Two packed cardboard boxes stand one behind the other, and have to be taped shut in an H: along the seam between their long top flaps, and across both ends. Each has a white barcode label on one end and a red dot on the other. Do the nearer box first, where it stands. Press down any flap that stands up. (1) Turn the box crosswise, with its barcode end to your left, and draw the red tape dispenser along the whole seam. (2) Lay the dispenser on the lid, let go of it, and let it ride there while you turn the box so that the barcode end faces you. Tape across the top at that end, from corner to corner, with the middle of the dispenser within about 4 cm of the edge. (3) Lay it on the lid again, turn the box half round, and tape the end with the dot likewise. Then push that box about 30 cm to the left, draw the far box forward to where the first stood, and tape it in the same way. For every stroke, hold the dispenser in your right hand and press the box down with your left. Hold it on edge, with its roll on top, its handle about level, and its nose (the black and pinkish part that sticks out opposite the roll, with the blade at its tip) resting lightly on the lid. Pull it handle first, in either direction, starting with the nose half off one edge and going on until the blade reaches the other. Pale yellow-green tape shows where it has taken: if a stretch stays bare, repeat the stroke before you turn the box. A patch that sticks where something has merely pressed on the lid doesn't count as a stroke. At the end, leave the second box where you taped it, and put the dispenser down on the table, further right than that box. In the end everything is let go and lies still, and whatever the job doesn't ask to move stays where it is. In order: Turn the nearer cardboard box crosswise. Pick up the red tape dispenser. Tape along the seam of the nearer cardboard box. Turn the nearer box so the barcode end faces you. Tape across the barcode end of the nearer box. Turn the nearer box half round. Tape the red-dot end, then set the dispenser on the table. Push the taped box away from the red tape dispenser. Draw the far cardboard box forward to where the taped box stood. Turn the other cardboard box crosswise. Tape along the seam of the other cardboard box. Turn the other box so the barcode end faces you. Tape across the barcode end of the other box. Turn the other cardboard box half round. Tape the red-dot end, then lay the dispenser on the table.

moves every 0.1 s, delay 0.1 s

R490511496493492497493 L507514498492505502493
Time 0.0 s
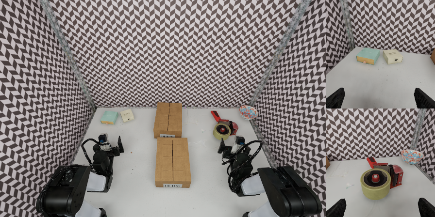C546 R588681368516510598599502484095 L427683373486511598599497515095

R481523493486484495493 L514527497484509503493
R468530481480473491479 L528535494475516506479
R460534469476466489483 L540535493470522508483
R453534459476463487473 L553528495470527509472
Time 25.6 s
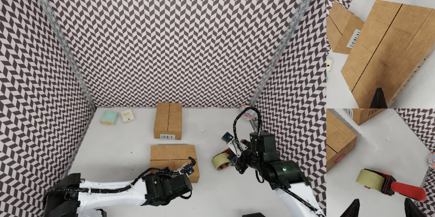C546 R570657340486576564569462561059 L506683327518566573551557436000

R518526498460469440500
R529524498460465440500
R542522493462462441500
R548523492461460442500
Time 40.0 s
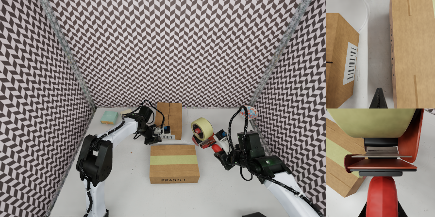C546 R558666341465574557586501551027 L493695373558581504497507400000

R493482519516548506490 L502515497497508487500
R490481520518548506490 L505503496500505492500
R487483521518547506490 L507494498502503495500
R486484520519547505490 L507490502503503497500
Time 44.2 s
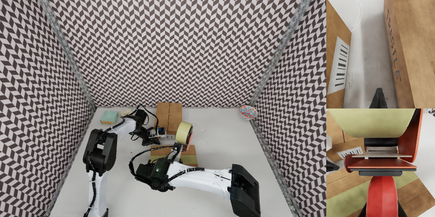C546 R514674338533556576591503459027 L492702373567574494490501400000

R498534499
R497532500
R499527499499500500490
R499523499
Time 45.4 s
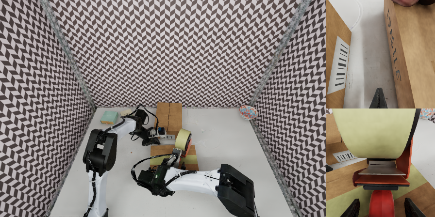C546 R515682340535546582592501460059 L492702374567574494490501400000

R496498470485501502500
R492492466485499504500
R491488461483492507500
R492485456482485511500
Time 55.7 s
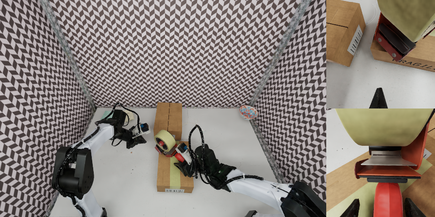C546 R516687344435555552564503577059 L474685365570570513517501401000

R501508503501503499486
R502510501499502498460
R503511498498501497461
R503512497497501497468
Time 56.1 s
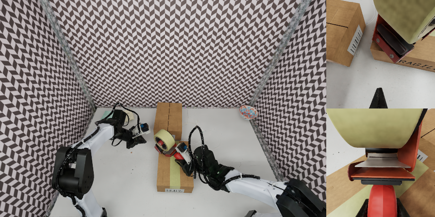C546 R515686345435552555565501576029 L474685365570570513517501401000

R503512497497501497473
R503512497497501497473
R503512497497501497473
R503512497497501497490
R503512497497501497490
R503512497497500497490
R503512497497500497490
R503511497497500497490
R502504498498500498490
R500496499500500499490
R497484501502500501490
R495471503504499503490
R492463502504496504490 L499501495498501501500
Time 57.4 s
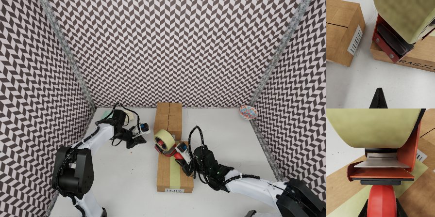C546 R515686345436553555566502575027 L474685365570570513517501401000

R490454500505493504490 L498502491495501502500
R490446494503485503490 L490500487488502504500
R490439489502478503490 L482497486482503506500
R489430478502472503490 L481493499480505512500
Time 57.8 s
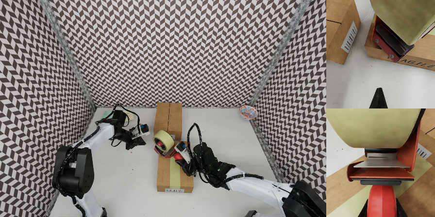C546 R515684343435559548562505578027 L473685363569572507515495401000

R489422473504470503490 L481491508479506517500
R486422460506467504490 L505496506488509522500
R485424451507465505490 L528502497495511525500
R486435447507464505490 L550506473503514525500
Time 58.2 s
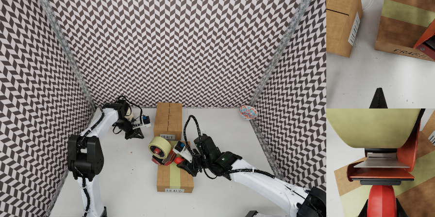C546 R515676333433570524544511589027 L472683370557582495510487401000

R487445445506463504490 L559506465509513524500
R487451459507469506490 L546506459512512521500
R487452474507475508490 L534498459517511518500
R484453491509484512490 L519489469515508511500
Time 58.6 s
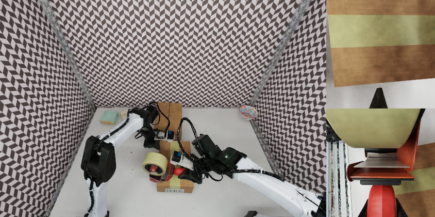C546 R515671318435576502518513597027 L492688354534593487489490401000

R481454501509489515490 L510487479512505506500
R481456503509492516490 L501489493508501502500
R481457503509493516490 L496493501506498501500
R481456503509493516490 L496493504504497500500
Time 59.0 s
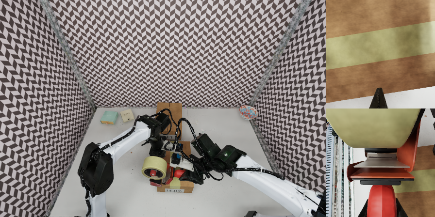C546 R515670317437577498513513598027 L497687346526596492480498402000

R481455503509493517490 L497491504504497499500
R481455504509493517490 L497490504504497499500
R481455504509493517490 L497490503503497499500
R482458503508493516490 L497490503503498499500
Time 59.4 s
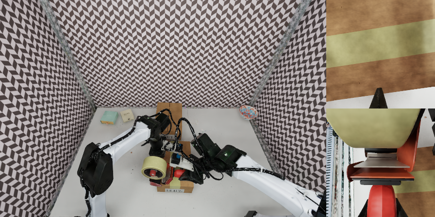C546 R514669317436577499512512599027 L496687346525597494481499402000

R486466501506495514490 L498494501
R491477499504496510490 L499498500
R496488498502498506490
R498496499
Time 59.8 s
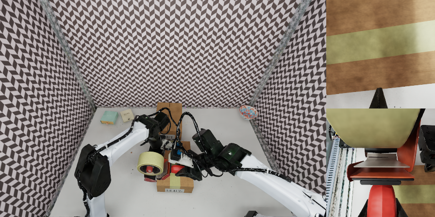C546 R511660318427568500506506600027 L496684347526596497482502402000

hold
R501502501
R501502501
R501502501
R501502501
R501502501
R501502501
R500502501
R501502501
R501502501
R496503505502501502490 L502504503501500499500
R491504510506500505490 L503507505
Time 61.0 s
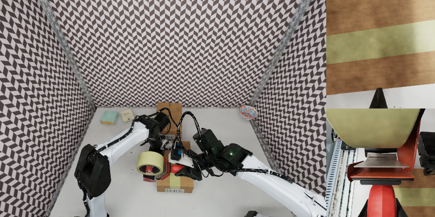C546 R510659317426567500505506600027 L496685347526596497482502402000

R490521511506500506490 L501515504
R491540510505501505490 L500520503500500501500
R497553504501501501490 L496525499498500503500
R500553501498501499490 L495524499498499504500
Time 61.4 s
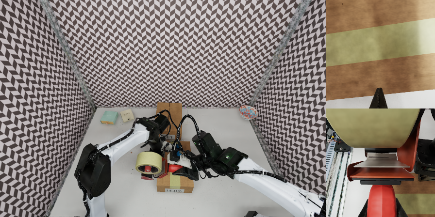C546 R508665320423563503505501600027 L496689346526596497482501402000

R502543501498501497490 L495522499497499504500
R503538500497501496490 L495520499497500504500
R507534498496502494490 L497515500497500503500
R511534496495502491490 L498513500497500503500
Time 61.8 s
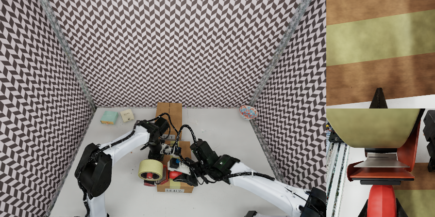C546 R509678319425566501505505600027 L495692346524597496482500402000

R511529495495502492490 L498512500497500503500
R511525495496502492490 L498511500498500502500
R514522493496500493490 L498510500498500502500
R517520492496499493490 L498510500498500502500
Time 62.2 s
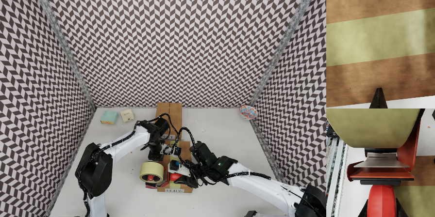C546 R510682318427568500506507600027 L494693345523597495482500402000

R526520490496498494490 L498510500498500502500
R534520487495497494490 L498510500498500502500
R541517484495496495490 L498510500498499502500
R544513482495495496490 L498510500498499502500
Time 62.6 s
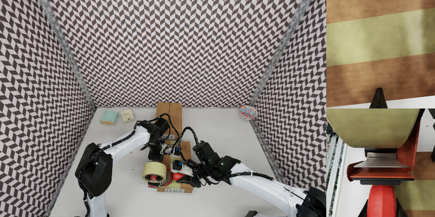C546 R515682319427568501505505600027 L494693345524597495482500402000

R545511479495494497490 L498510500498500502500
R545510477495493498490 L498510500498500502500
R543509475494492498490 L498510500498500502500
R542510473493491499490 L498510500498499502500
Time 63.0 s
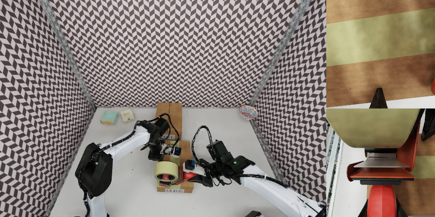C546 R527682320428569504506501600027 L494693345524597495482500402000

R541511470492491499490 L498510500498499502500
R540511469491491499490 L498510500498500502500
R539509468491491500490 L498510500498500502500
R538507468490491501490 L498509499498500502500
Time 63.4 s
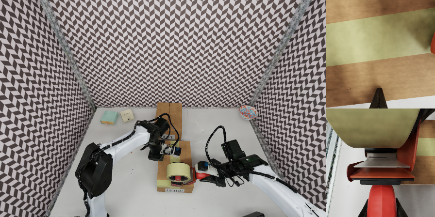C546 R540682320428570505504497600027 L495693346524597495482500402000

R538505468490491501490 L498510499498500502500
R537504468489491501490 L498510499498500503500
R536504470488492501490 L497510499498499503500
R534503470486494502490 L497510499498499503500
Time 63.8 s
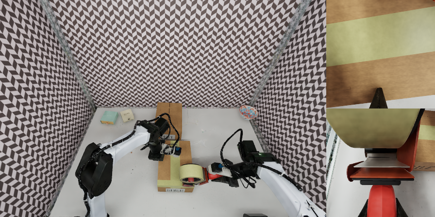C546 R553682320429570506502493600027 L495693346524597495482500402000

R530500471485496503490 L497509498498500503500
R526500472483498504490 L497509498498500502500
R515492474482501506490 L496509496497500503500
R505484475480504508490 L495509494496500503500
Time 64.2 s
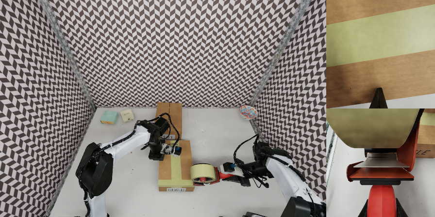C546 R565682321429570508502491600027 L495693346525597495482500402000

R490470480481509515490 L495501493496500503500
R477459481479514523490 L496492492495500502500
R457456478479510528490 L504477500499499496500
R441452479482507532490 L511461507504499490500
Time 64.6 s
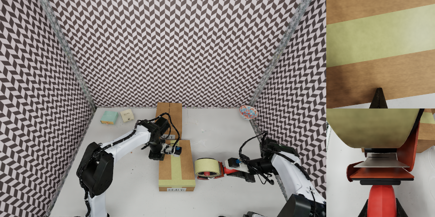C546 R568677325430570515508487599027 L495693346524597494482499402000

R429460484483492527490 L507454521511494477500
R426471491484481521490 L504447534518489466500
R430485499482474514490 L487458543520481460500
R436496504480472509490 L477465550521475457500
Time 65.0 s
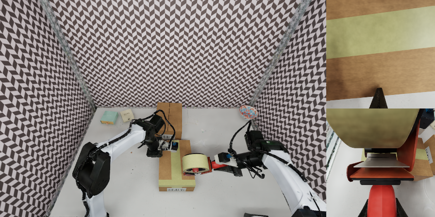C546 R549667327420560505494483598027 L492692351535594500491503400000

R442503505478473505490 L487487546515473462500
R447505503477473503490 L500503541508472467500
R453507500478476502490 L515504525504480476500
R459507496477479500490 L520502514501486482500
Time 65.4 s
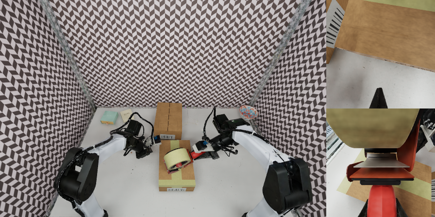C546 R529669340422559479464485592027 L481702359553583518525505403000

R471506490477486499490 L516491507502494488500
R481503486477491499490 L513483504503499491500
R495501476477496498490 L512476504505502492500
R502498471476499497490 L512475505506503493500
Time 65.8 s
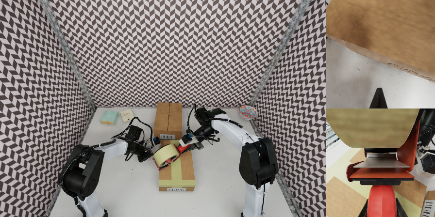C546 R517672348426559468450482584027 L482708359556581520535499406000

R505498467476500497490 L512475505506502493500
R505498467476500497490 L511475505506502493500
R505498467476500497490 L511475505506502493500
R505498467476500497490 L511475505506503493500
